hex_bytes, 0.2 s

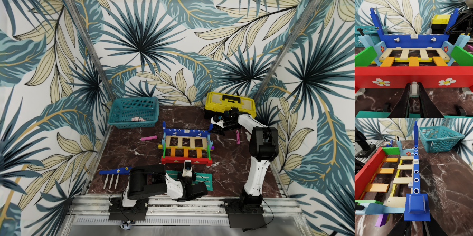R 232 774 528, -86 50 4, 5 0 100, 18. L 71 823 316, 3 23 97, 100 0 -3, 17. Camera 893, 2 78 63, 100 -2 0

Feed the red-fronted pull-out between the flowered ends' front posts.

800800800800800800FFF8127FC842800800800FFF
